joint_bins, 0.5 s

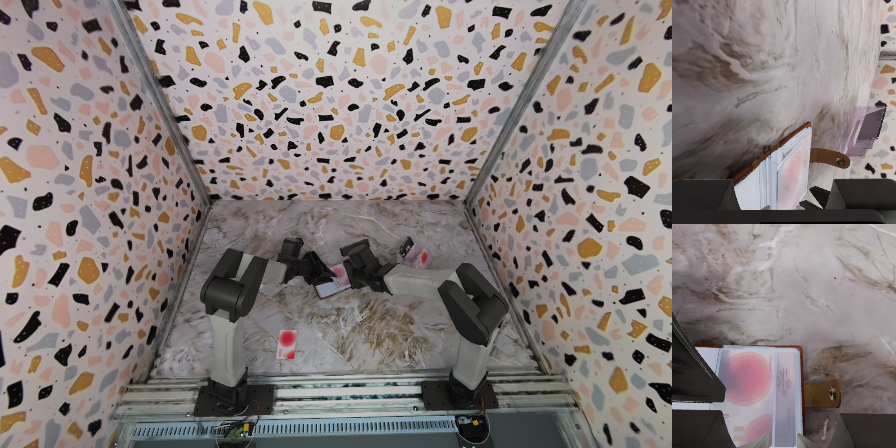R joints 41 107 61 -3 11 12, 350 -39 25, 62 27 -74, 40 -91 1, 23. L joints -19 117 57 14 37 -60, 360 38 26, 32 -75 -57, 25 -51 82, 22. Camera -133 61 883, 66 -4 -75, -3 -100 3

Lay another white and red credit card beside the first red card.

128 128 128 128 128 128 83 128 128 128 127 128 128 77
